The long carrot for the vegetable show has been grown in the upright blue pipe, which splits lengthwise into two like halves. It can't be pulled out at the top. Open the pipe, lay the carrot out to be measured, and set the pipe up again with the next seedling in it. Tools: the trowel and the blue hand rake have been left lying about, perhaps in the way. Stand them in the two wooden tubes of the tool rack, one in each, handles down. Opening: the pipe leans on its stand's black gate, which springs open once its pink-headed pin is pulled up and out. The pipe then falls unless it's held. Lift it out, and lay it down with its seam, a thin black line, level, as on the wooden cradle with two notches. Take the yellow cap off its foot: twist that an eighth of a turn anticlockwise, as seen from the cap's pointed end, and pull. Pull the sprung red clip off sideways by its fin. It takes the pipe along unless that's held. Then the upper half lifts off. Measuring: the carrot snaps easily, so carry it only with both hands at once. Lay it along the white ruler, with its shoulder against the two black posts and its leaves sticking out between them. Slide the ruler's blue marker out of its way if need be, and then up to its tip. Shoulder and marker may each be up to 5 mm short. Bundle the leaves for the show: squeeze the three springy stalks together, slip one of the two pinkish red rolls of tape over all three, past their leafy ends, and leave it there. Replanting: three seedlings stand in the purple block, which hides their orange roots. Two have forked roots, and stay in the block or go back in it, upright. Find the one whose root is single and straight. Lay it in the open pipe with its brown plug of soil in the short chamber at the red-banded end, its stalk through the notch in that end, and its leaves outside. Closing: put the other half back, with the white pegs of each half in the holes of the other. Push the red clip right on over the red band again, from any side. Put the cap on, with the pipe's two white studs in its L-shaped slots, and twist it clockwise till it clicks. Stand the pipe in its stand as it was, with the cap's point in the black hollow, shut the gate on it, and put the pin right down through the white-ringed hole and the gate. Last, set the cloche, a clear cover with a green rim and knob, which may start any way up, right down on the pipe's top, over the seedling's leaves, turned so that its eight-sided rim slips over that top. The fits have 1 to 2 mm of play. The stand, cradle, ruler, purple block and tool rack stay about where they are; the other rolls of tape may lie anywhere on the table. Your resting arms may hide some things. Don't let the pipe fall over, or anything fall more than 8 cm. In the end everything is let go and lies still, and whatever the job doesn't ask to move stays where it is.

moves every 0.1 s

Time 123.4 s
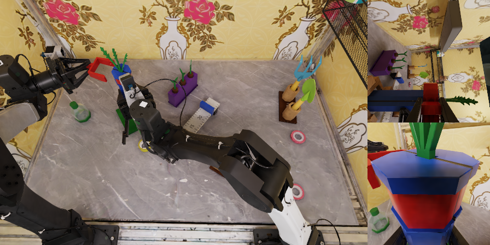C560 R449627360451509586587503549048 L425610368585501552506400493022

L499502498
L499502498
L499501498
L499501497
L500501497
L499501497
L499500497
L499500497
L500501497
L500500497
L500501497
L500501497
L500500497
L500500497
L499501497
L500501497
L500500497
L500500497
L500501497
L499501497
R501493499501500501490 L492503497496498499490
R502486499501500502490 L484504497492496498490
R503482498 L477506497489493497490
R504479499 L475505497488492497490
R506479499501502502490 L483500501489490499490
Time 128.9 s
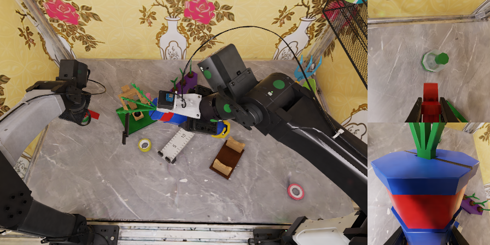C560 R494612320442576528510472596048 L402645350456582535523472593021

R522517497497483480490 L479512466487496528490
R520516498498486482490 L480512470489496528490
R518514500498489484490 L483517474489497525490
R517512503500490485490 L485523475489497522490
R520515504499488483490 L490528479491498513490
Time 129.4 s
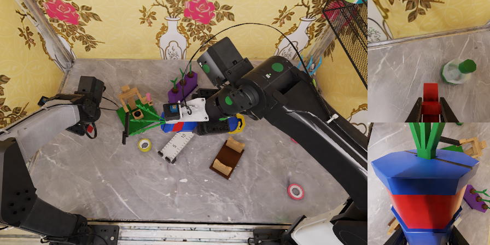C560 R502616318457589517486475596048 L397653342433570525526491596021

R525519503498485480490 L496530483493499506490
R527524502497483478490 L497524485493499504490
R529529499496482477490 L497520484492500503490
R530532497496481476490 L497514484493500503490
R530533496495481476490 L497509484494500503490
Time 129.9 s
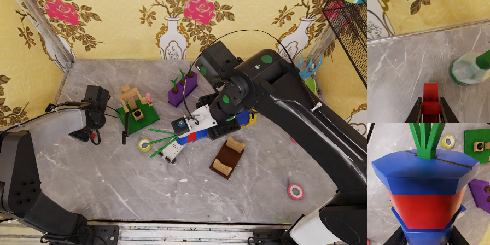C560 R511623317476597509461482590048 L397661340432570523526494596021

R531535497495481475490 L497506486494499503490
R533538496494481474490 L497505486494499503490
R533541496494481473490 L497504486494499503490
R533541497494481473490 L497504486494500503490
R529540500496481475490 L497504486494500503490
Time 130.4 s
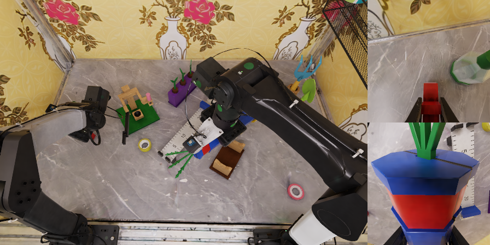C560 R521634316499600504439496579048 L397661340432570523526494596021

R525539502497481476490 L497504486494500503490
R524538501497481476490 L497504486494499503490
R523535501497483477490 L497504486494499503490
R521529500497486480490 L497503487494499503490
R521524497495489482490 L498503487494500503490
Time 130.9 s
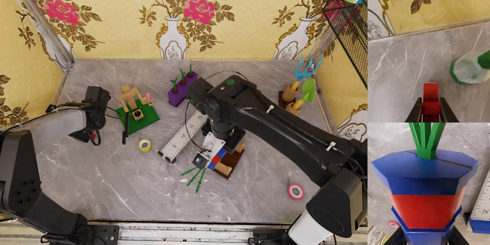C560 R527645315517598505426509566048 L397661340432570522526495596022

R519519495494492484490 L498503487494500503490
R519517492493493485490 L497503487495500503490
R516514493493495487490 L497503487495499503490
R516513493493496487490 L498502488495499503490
R516513493494496487490 L498501490495499503490
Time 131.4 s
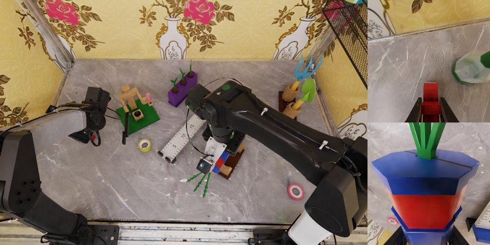C560 R529648314523597504422516560048 L397662339432570522526495596022

R517514491493496486490 L498501490495500503490
R518514490492496486490 L498501490496500503490
R518513491492496486490 L497500490496499503490
R517511492493497487490 L497501490496499503490
R516509493494498488490 L497501490496499503490
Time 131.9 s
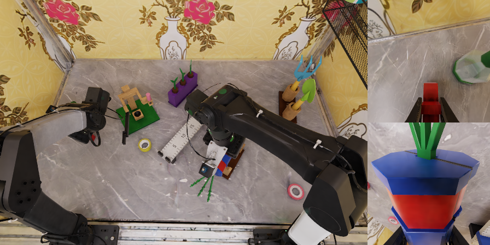C560 R531651313527596503420521557048 L397662339432570522526496596022

R514507494494498489490 L498500490496500503490
R514507494495499490490 L497500490496500503490
R514507495495499490490 L497501490496499503490
R514506494495499490490 L497501490496499503490
R513505495495499490490 L498501490496499503490
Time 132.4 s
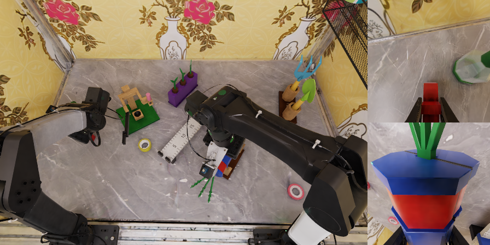C560 R531651312528596503420521556048 L397662339432570522526496596022

R513505495495499490490 L497501490496500503490
R513505495495499490490 L497501490496499503490
R513505495495499490490 L497501490496499503490
R513505495495499490490 L498501490496499503490
R513504495495499491490 L498500490496500503490
R511501495496500493490 L497500490496500503490
R508498496497500495490 L497500490496499503490
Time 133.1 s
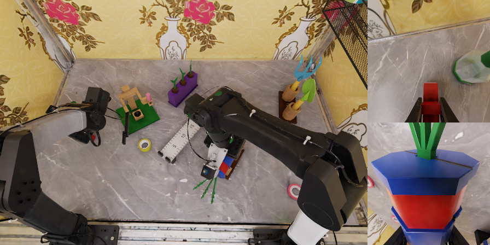C560 R533653312533594500421528555048 L397662339432570522526496596022

R506497496498500497490 L497501490496499503490
R505497497498500497490 L497501490496499503490
R504498497 L497500490496499503490
R504498497 L497500490496499503490
R504498497 L497500490496500503490
R503498497 L497501490496499503490
R503498497 L497501490496499503490
R503498497 L497500490496499503490
R504498497 L497501490496499503490
R504498497 L497500490496499503490
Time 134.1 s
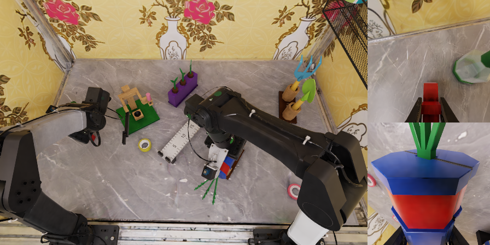C560 R533653312535594500421529554048 L397662339432570522526496596022

R503498498 L497500490496499503490
R502498499 L497501490496500503490
R502498499 L497501490496500503490
R502498499 L497500490496499503490
R502497499 L497500490496499503490
R502497499 L497500491496499503490
R507498498497500493490 L497501492496499503490
R512499497495499486490 L497502495496499503490
R511502498494499484490 L497502495496499503490
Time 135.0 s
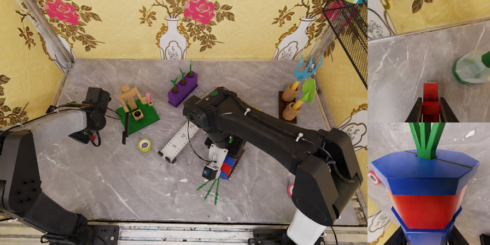C560 R535654311541591497423536552048 L397662339431570521526496596022

R508504498494500485490 L498502495496500503490
R505503498495501490490 L498502494496500502490
R503501499497502493490 L499502493496500502490
R501500498498503495490 L499502493496499502490
R500500498498503496490 L499502493496499502490
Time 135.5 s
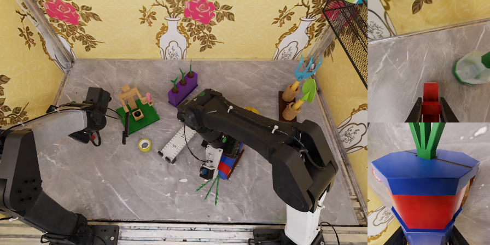C560 R534657312549587493426545550048 L397662339431569521526497596022

R499501497497503496490 L499502494496500502490
R501501497497503497490 L499502493496500502490
R502499496498503497490 L498502493496500502490
R504497495498503497490 L499502493496500502490
R503496495498502498490 L499502494497499502490
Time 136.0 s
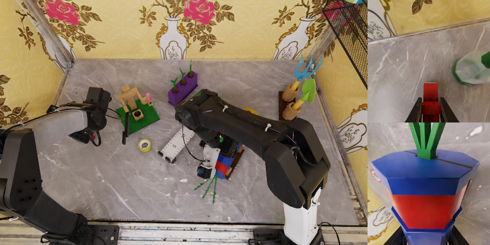C560 R533658313549587493427546550048 L397662339431569521526497596022

R504496495498502498490 L498502493497499502490
R504496495498502498490 L498502493496500502490
R504496495498502498490 L498502493496500502490
R504496495498502498490 L498502493496500502490
R504496495498502498490 L499502493497499501490
R503496495498502498490 L499502493497499501490
R502497496 L498502493497499502490
R501498498 L498502493496500502490
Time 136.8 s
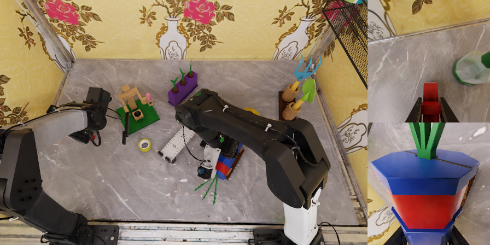C560 R534657312551586491428548550048 L397662339431569521526497596022

R501499498 L498502493496500502490
R501500498 L499502493496500502490
R501500498 L498502493497499501490
R501500498 L498502493497499501490
R501500498 L499502493497499502490
R501500498 L499502493496500502490
R501500498 L498502493496500502490
R501500498 L498502493496500502490
R500500498 L498502493497499501490
R500500498 L498502493497499501490
L499502493497499502490
L498502493496500502490
L498502493496500502490
L498502493496500502490
R501499498 L499502493497499501490
R502499498 L499502493497499501490
R502499498 L498502494497499501490
R502502498498500498490 L498502493496500502490
R502505497497500497490 L498502493496500502490
R503506497497500497490 L499502494497500501490
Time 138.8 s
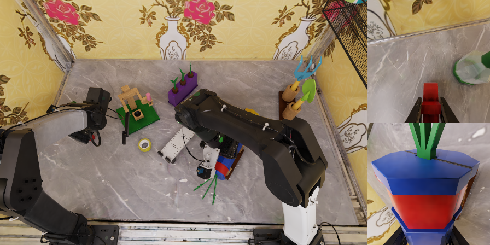C560 R534658312551585490429549550048 L397662339431569521526497596022

R503506496497499497490 L499502494497499501490
R503506496497499497490 L499502493497499501490
R503506496497499497490 L498502493497499501490
R503505496497499497490 L498502493496500502490
R502504497498499498490 L499502494496500502490
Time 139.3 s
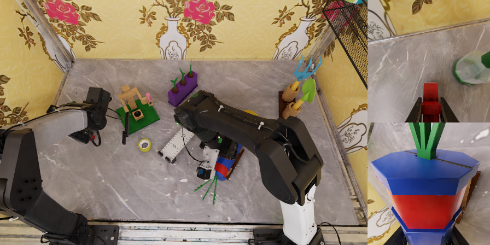C560 R534660312553584488430551549048 L397662339431569521526497596022

R502504497498499498490 L499502493497500502490
R502504497498499498490 L498502494497499501490
R502504497498500498490 L498502493497499501490
R502504497498499498490 L499502494497499501490
R502504497 L499502494497500501490
R502504497 L499502493497500501490
R502504497 L499502493497500501490
R502504497 L499502493497499501490
R502504497 L499502494497499501490
R503504497 L499502493497499501490
R502504497 L499502494497500501490
R502504498 L499502493496500501490
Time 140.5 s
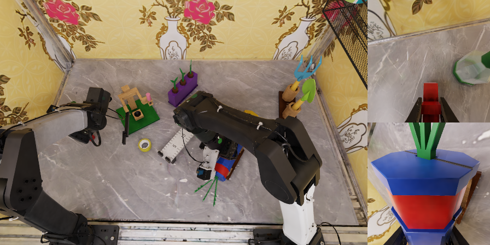C560 R534660311554583488430552549048 L397662339431569521526497596021

R502504498 L498502493497500501490
R502504498 L498502493497499501490
R502504498 L499502494497499501490
R502504498 L499502493497499501490
R502504498 L499502493497500501490
R501504499 L499502494497500501490
R500503500 L499502494496500501490
R499503500 L499502493497499501490
R499503501 L499502494497499501490
R499503501 L499502494497499501490
R499503501 L499502493497500501490
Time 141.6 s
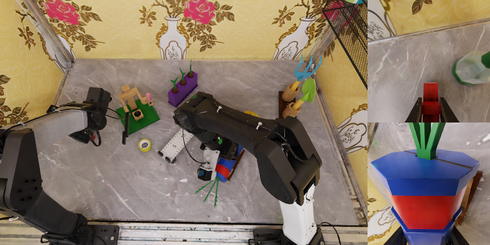C560 R535660311555583487430553548048 L397662339431569521526497596021

R499503501500501501525 L499502493496500501525
R499503500500501501525 L499502493496500501525
R500502499500501500522 L499502494497499501518
R498497500 L499502493497499501500
R487485504505501508500 L499502493497499501500
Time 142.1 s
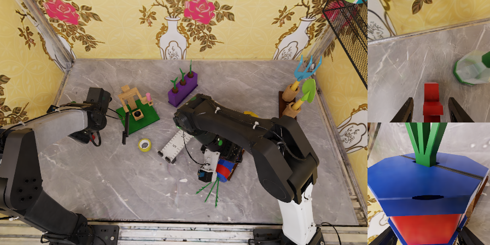C560 R535661310556581485432556547071 L397662339431569521526497596045

R477475506509500513500 L499501494497500501500
R476473509512503515500 L499501494497500501500
R479472511514507516500 L499501494497500501500
R484474512514510516500 L499501494497499501500
R484477513514511516500 L499501494497499501500
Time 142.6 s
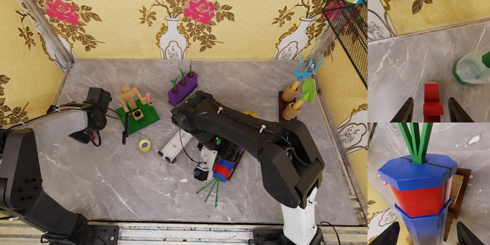C560 R532657311552585490430549552071 L397662339431569521526497596045

R486477516517516516500 L499501494497499501500
R487476519519520517500 L499501495
R489475522521524517500 L499500495
R489475524523525518500 L499500495
R489475525523526518500 L499500495
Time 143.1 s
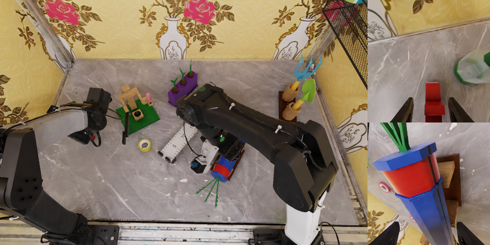C560 R532653312545589492442536573071 L397662339431569520526498596045

R488475524523526518500 L499500496
R489476524523526518500 L499500496
R489476524523526517500 L499500496
R489477524523527517500 L499500496
R490478524522527517500 L499500496
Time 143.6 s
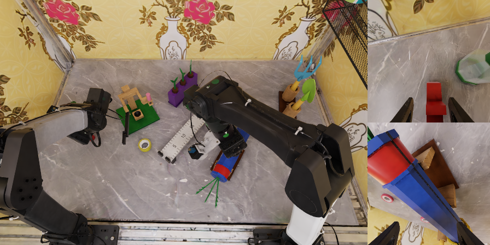C560 R533649316538592496465518592071 L397662338431569520526499597045

R491479524521527517500 L510490492500504501500
R491479523520526517500 L520480488501508501500
R490481521518521516500 L520478487502508501500
R489482520517519515500 L523472487502509501500
R489483520517518515500 L525473487500511501500
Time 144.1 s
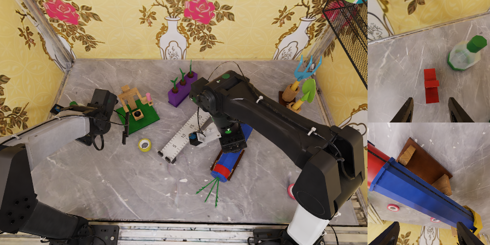C560 R534647318533594498489506599071 L405656336433569529536496593045

R490483520517519515500 L529474485498513502500
R491482521517519515500 L531473484497514502500
R491482521517519515500 L530474484496514502500
R491482522517520515500 L532473484495515502500
R490483520515515514500 L521478489497510502500
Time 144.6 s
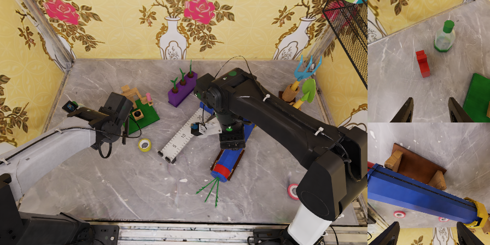C560 R535647320530595500508498600071 L418649332439569539552498585045

R490483520515515514500 L522475491498511501500
R490483521515516514500 L524475491498512501500
R491483522516518515500 L532470490498515501500
R490482521516514514500 L524475493499511500500
R490482521516514514500 L523476492498511500500
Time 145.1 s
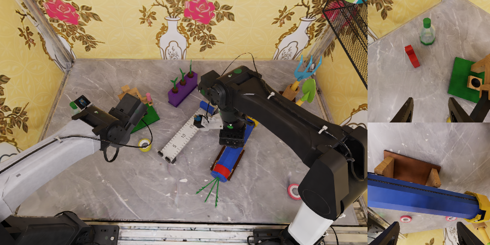C560 R536647322527596499526493596071 L430640330446569549566499575045

R490482521516515514500 L525476490497512500500
R491482523517518514500 L533472489497515499500
R491483522516514513500 L526477491498512499500
R492482522516515513500 L525478490498512499500
R492482522516516514500 L527480489497513499500
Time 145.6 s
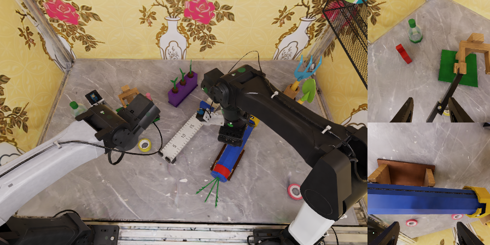C560 R537647324525597500541489590071 L442633328454570556577500563045

R492481523517518514500 L536476489497516498500
R491481522516514513500 L526481492498512498500
R491482522516514513500 L527485493498512498500
R491482523516515514500 L531488494498513498500
R492482524517517514500 L541485494499516497500
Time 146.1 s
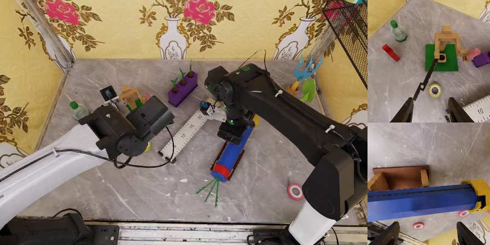C560 R538647325523597501556486582071 L455626326467570563587497549045

R492481524516515513500 L534488497499513497500
R493481525517518514500 L531493497499512497500
R494481526518522514500 L532496498499512497500
R495481528519526515500 L539495498500514496500
R495481529519528515500 L543493499501515495500
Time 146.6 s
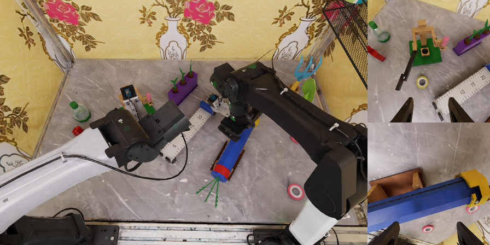C560 R540648328521598501574484566071 L467624324478571567594496534045

R495481528519526515500 L546495498501517495500
R494481528519524514500 L549497496501518496500
R494481527518522514500 L550500495500519496500
R494481527518521513500 L551503494500519496500
R495481527518521513500 L550505494500519496500
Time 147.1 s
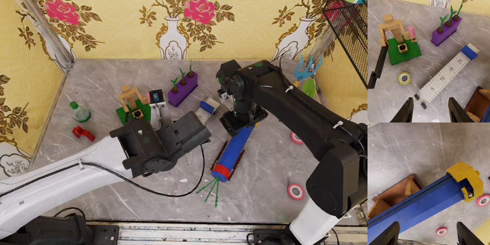C560 R542648330517598502589484543071 L484625321494571570599495514045

R495482527518521513500 L552507494500520496500
R495482528518520513500 L552510494500520496500
R495481528518520513500 L552513494500520496500
R495481529518520512500 L551515493500520497500
R494481527517515511500 L538511494500515497500
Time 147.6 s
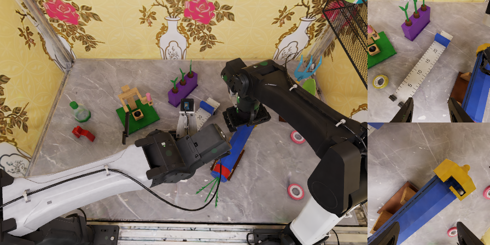C560 R544649333515599503597485521071 L501630318511572569599493491045

R494482527516516511500 L537514493500515498500
R495483527516517511500 L538517492499517499500
R496484528517519512500 L543521491499519500500
R496485529517520512500 L546524489499520500500
R497486529517520511500 L547523489499521500500
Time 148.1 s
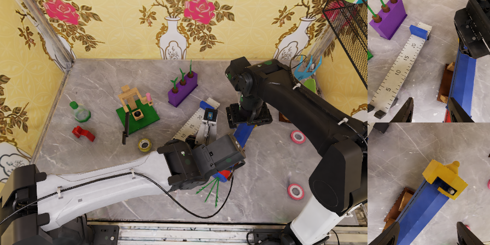C560 R545650334513599503599487501071 L514638315522573565596496473045

R496485530517520511500 L547521489499521499500
R497486530516520511500 L544520491500520500500
R497487529515519511500 L540516493501518500500
R497488529515517510500 L537511494501516500500
R495489528515515509500 L533505496501513499500
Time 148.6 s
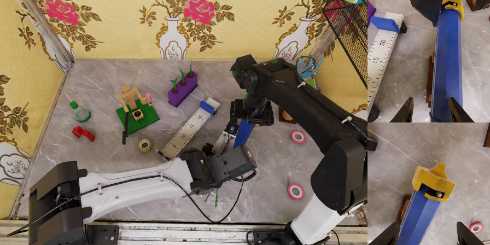C560 R548650337511599504597490480071 L525649312529576559589502454045

R494489527514511508500 L528499497501510497500
R496491528514515509500 L520495498501507496500
R499492529514519509500 L515494498501505496500
R499493529514518509500 L513493499501504496500
R500493527513516507500 L513493499501504496500
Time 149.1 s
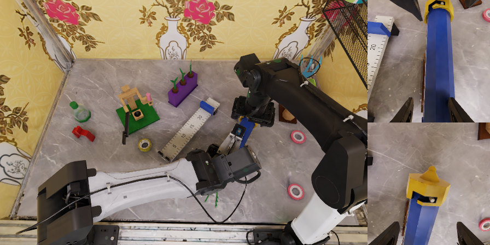C560 R549650338510599505593493463071 L528650312531575558587503450045

R500494525512515506500 L512493499500503496500
R501493524512515506500 L512493499500503496500
R503493524512515505500 L512494499500503496500
R502493523512513505500 L511494499500503496500
R500492524512509504500 L511495499500503496500
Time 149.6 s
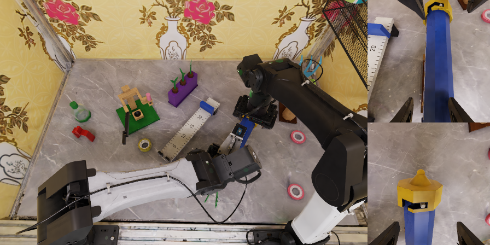C560 R551652339510599504587493451071 L528650312531575558586503450045

R498491524512506504500 L511495499500503496500
R497490524512504504500 L511495499500503496500
R497490525512503504500 L511495499500503496500
R497489525512502504500 L510495499500502496500
R497489525512502504500 L509496499500502497500
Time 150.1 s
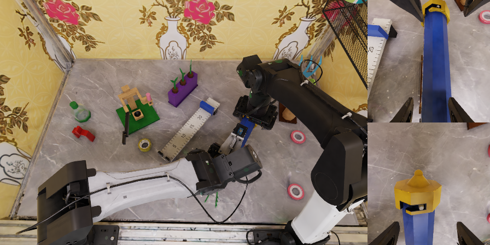C560 R552652338510599503585493448071 L529649311533575558586502449045

R496489525513502504500 L507496499
R496488525513502504500 L506497499
R496488525513502504500 L505498499
R497488525513502504500 L505498499
R497488525513502504500 L504498499
R497488525513502504500 L504498499
R496488525513502504500 L504497500
R496488525513502504500 L504497500
R497488523512502504500 L504497500
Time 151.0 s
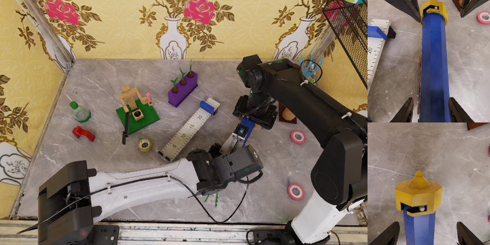C560 R552652339510599504585493447071 L530649311534575557586501448045

R497488522511501504500 L504497500
R497488521511501504500 L504497499
R496488521511501504500 L504498500
R496488521511501504500 L503499500
R496488521511501504500 L502499500
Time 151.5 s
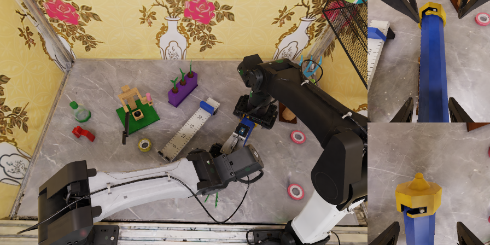C560 R552652339510599504584494447071 L531649311534574557585501448045

R495488521511501504500
R495488521511501504500
R495488521511501504500
R496488521511501504500
R496488521511501504500
R496488519510501503500
R496488518510500503500
R496489517509500503500
R496488517509500503500
R496488516509500503500
R496487516509500503500
R496487516509500503500
R496487516509500503500
R496487517509500503500
R496487517509500503500
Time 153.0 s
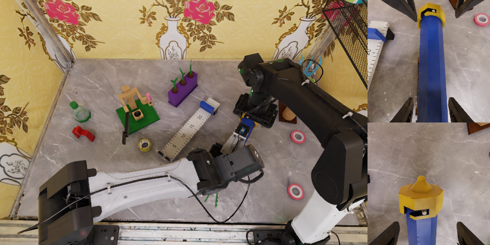C560 R552652341510599506584495446071 L531648311535574557585500448045

R496488515508500503500
R497489512507500502500
R497490511507500502500
R497490511507500502500
R498490511507500502500
R498490511507501502500
R498490511506501502500
R498490510506500502500
R498490510506500502500
R498491510506500502500
R498490510506500502500
R498490510506500502500
R498491510506500502500
R498491510506500502500
R498490510506500502500
R498490510506500502500
R498491510506500502500
R498491510506500502500
R498491510506500502500
R498490510506500502500
R498490510506500502500
R498491509506500502500
R498491508505500502500
